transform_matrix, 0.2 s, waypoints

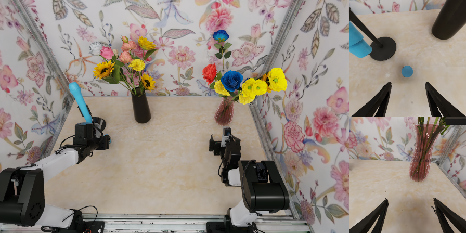R 385 -307 96, 96 -1 -27, 1 -100 5, 93. L 385 281 86, 72 -3 -70, -7 -100 -2, 65. Camera -136 -82 870, 65 1 -76, 0 -100 0
right matrix: 0.266 0.006 0.964 0.385 0.048 -0.999 -0.007 -0.307 0.963 0.048 -0.266 0.096; gripper: 0.093
left matrix: 0.693 -0.066 0.718 0.385 -0.063 -0.998 -0.030 0.281 0.718 -0.024 -0.695 0.086; gripper: 0.065

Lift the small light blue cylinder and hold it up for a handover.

left matrix: 0.717 -0.073 0.693 0.382 -0.053 -0.997 -0.050 0.278 0.695 -0.001 -0.719 0.083
